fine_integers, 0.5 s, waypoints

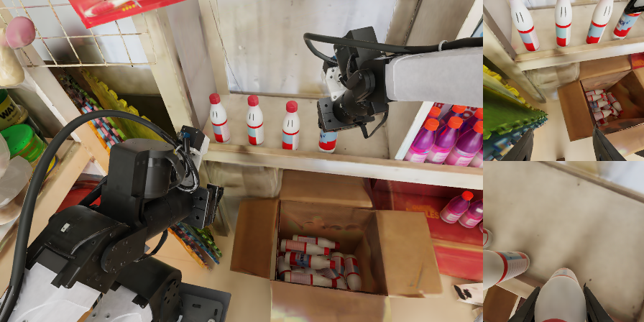R 432 -22 584, 50 24 -83, 41 -91 -1, 40. L 192 195 619, 76 -13 -64, -17 -99 0, 56. Camera -75 20 1043, 61 22 -76, 23 -97 -10
43165,-2156,58427,-28211,-6064,-8428,3997,19231,19471,61858,27665,-2381,12997,5624

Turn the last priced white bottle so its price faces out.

43172,-2842,59129,-30248,1111,-9427,2934,19226,19470,61850,27670,-2383,12989,5736
